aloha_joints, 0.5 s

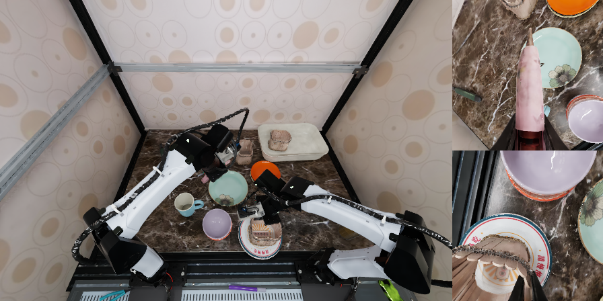R joints 48 83 60 -54 -17 -55, 166 -59 115, -5 36 -93, 97 23 3, 8. L joints -39 93 100 -74 -10 18, 301 97 257, 42 -12 -90, -76 -60 -27, 23. Camera -57 66 794, 64 -2 -77, -1 -100 1
[-0.682, 1.625, 1.749, -1.286, -0.180, 0.306, 0.25, 0.834, 1.443, 1.056, -0.943, -0.289, -0.961, 0.09]

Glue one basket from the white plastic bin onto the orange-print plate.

[-0.682, 1.625, 1.749, -1.286, -0.180, 0.306, 0.00, 0.832, 1.467, 1.032, -0.885, -0.289, -0.963, 0.01]
